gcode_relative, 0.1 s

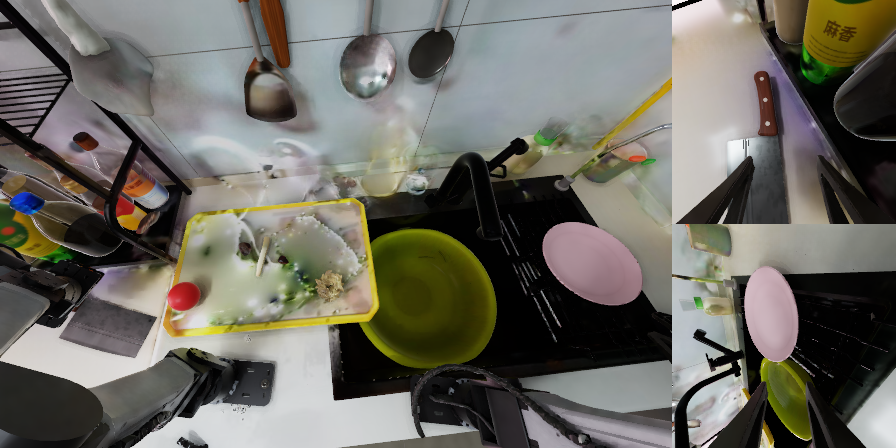R 137 -538 85, 71 13 -69, -65 -24 -72, 40. L 134 550 78, 17 64 -75, 96 -28 -2, 64. Camera 66 -9 551, 46 7 -88, 7 -100 -4

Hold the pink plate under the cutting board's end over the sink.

T1 G91 G1 X-1.3 Y-2.2 Z-2.8 A0.7 B0.0 C-0.6 S39.4
T2 G91 G1 X-0.4 Y2.9 Z-2.0 A-0.1 B0.0 C0.7 S62.9
